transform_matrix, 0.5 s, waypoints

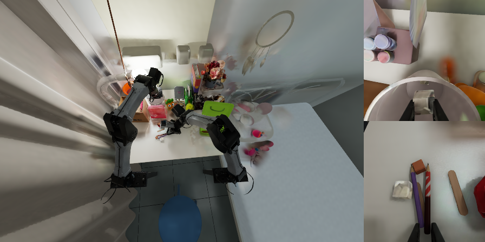R 285 78 16, -29 66 -69, 96 19 -23, 15. L 525 155 127, 39 6 -92, 12 -99 -2, 22. Camera 51 2 730, 41 -3 -91, -4 -100 2
right matrix: 0.018 0.955 -0.294 0.285 0.725 0.190 0.662 0.078 0.689 -0.225 -0.689 0.016; gripper: 0.015
left matrix: 0.915 0.119 0.386 0.525 0.104 -0.993 0.061 0.155 0.390 -0.016 -0.921 0.127; gripper: 0.022

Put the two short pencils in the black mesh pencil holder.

right matrix: 0.019 0.959 -0.284 0.287 0.725 0.183 0.664 0.087 0.689 -0.219 -0.691 0.017; gripper: 0.014
left matrix: 0.952 0.103 0.289 0.525 0.096 -0.995 0.040 0.157 0.292 -0.010 -0.956 0.073; gripper: 0.000
